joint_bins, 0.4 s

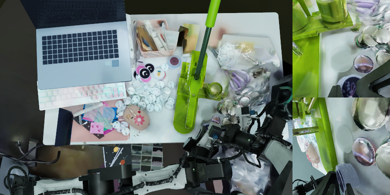R joints -22 95 32 -26 -56 2, 248 -260 38, 33 76 -56, -22 -51 -83, 15. L joints -78 147 108 -15 -55 -38, 251 -220 32, 87 -16 -46, -26 -95 -16, 0. Camera 109 -32 954, 25 2 -97, 8 -100 0

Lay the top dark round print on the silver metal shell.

128 128 128 128 128 128 39 128 128 127 130 127 129 0
